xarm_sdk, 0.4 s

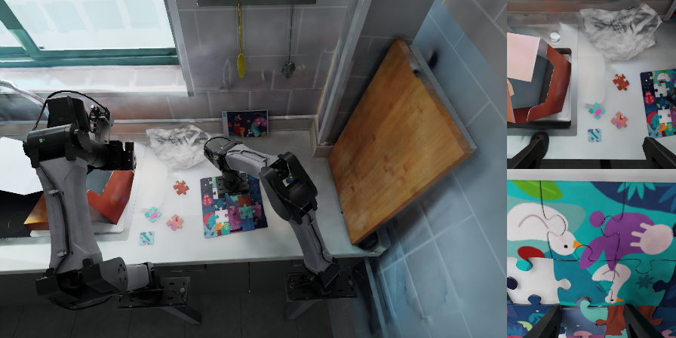R 310 10 16, -1 0 -100, 13 -99 0, 58. L 272 301 313, 49 2 -87, 1 -100 -2, 92. Camera -163 -34 919, 54 -3 -84, -4 -100 1
right.set_servo_cartesian([309.5, 10.1, 16.1, 179.9, 0.8, 7.7])
right.set_gripper_position(538)
left.set_servo_cartesian([272.0, 300.9, 312.5, -178.7, -29.1, -0.1])
left.set_gripper_position(850)

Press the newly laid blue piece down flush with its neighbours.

right.set_servo_cartesian([309.2, 9.4, 18.6, 180.0, 0.7, 7.7])
right.set_gripper_position(492)
left.set_servo_cartesian([271.9, 300.9, 312.6, -178.8, -29.1, -0.1])
